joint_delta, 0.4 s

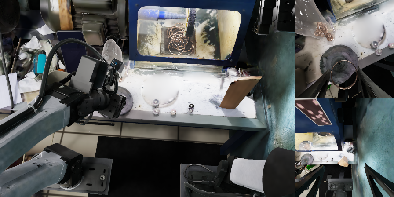R joints -13 78 100 -84 -6 -10, 279 -256 323, 49 0 -87, -2 -100 -1, 92. L joints -20 59 24 -25 4 3, 222 116 58, 46 -24 -86, -41 -91 4, 61. Camera -85 -8 680, 46 3 -89, 7 -100 0

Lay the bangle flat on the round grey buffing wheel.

L549498466569518557487
